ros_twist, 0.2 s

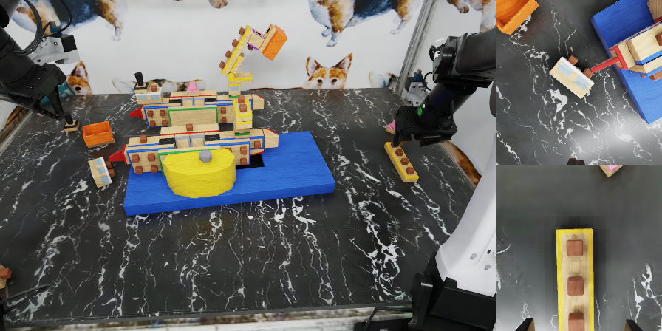R 389 -430 67, 35 -2 -94, -5 -100 0, 55. L 345 278 196, 27 -17 -95, -41 -91 5, 0. Camera -158 -35 505, 74 -4 -67, -6 -100 0

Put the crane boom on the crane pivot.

right_twist: {linear: {x: 0.000, y: 0.002, z: 0.001}, angular: {x: 0.00, y: 0.00, z: 0.00}}
right_gripper: {position: 0.056}
left_twist: {linear: {x: 0.000, y: 0.000, z: 0.000}, angular: {x: 0.00, y: 0.00, z: 0.00}}
left_gripper: {position: 0.000}
